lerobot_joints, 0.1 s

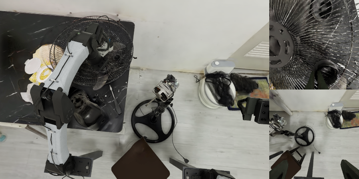R joints -12 77 98 -84 -7 -12, 277 -349 312, 47 3 -88, 3 -100 -2, 92. L joints -10 135 124 -75 2 20, 468 223 89, 7 -4 -100, -49 -87 0, 6. Camera 134 23 820, 30 3 -95, 9 -100 0
{"right_j1.pos": -12.3, "right_j2.pos": 77.2, "right_j3.pos": 97.8, "right_j4.pos": -83.6, "right_j5.pos": -7.1, "right_j6.pos": -12.0, "right_grip.pos": 100, "left_j1.pos": -10.0, "left_j2.pos": 134.5, "left_j3.pos": 124.2, "left_j4.pos": -75.3, "left_j5.pos": 1.8, "left_j6.pos": 19.6, "left_grip.pos": 7}

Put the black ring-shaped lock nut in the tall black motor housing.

{"right_j1.pos": -12.3, "right_j2.pos": 77.2, "right_j3.pos": 97.8, "right_j4.pos": -83.6, "right_j5.pos": -7.1, "right_j6.pos": -12.0, "right_grip.pos": 100, "left_j1.pos": -10.0, "left_j2.pos": 134.6, "left_j3.pos": 127.0, "left_j4.pos": -77.7, "left_j5.pos": 1.5, "left_j6.pos": 19.6, "left_grip.pos": 1}
